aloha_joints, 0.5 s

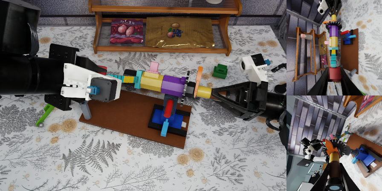R joints -8 84 21 56 -82 64, 275 -174 173, 28 96 -2, 31 -11 -94, 24. L joints -33 65 62 -37 16 76, 260 82 250, 48 -63 -62, -69 17 -71, 30. Camera -30 4 590, 59 -2 -81, -2 -100 1
[-0.575, 1.140, 1.084, -0.639, 0.273, 1.326, 0.31, -0.134, 1.467, 0.362, 0.985, -1.427, 1.114, 0.25]

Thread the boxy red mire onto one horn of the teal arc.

[-0.615, 1.150, 1.103, -0.644, 0.197, 1.296, 0.00, -0.134, 1.467, 0.362, 0.985, -1.427, 1.114, 0.00]
